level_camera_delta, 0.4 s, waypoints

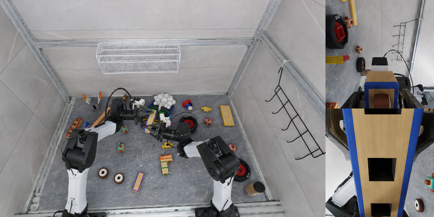R -62 736 438, -97 -4 23, -3 100 3, 31. L -47 734 520, 100 4 3, 4 -100 1, 53. Camera 912, 2 79 61, 100 -2 0

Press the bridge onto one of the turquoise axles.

R500500500500500500469 L514499506500499499501
